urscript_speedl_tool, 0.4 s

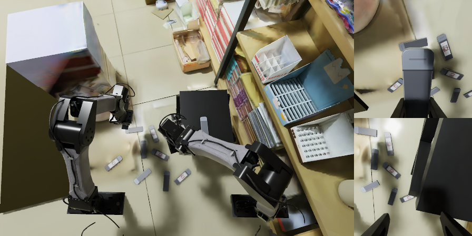R 21 825 178, -5 97 22, 96 -2 29, 69. L -257 932 302, -1 100 -1, 100 1 -8, 31. Camera 1158, 0 94 33, 100 0 0

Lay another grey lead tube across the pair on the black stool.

speedl(in_tool([-0.018, -0.087, 0.031, 0.05, -0.04, -0.20]), a=5) # right
rq_move(61) # right
speedl(in_tool([0.034, 0.058, -0.087, 0.01, 0.02, 0.06]), a=5) # left
rq_move(255) # left
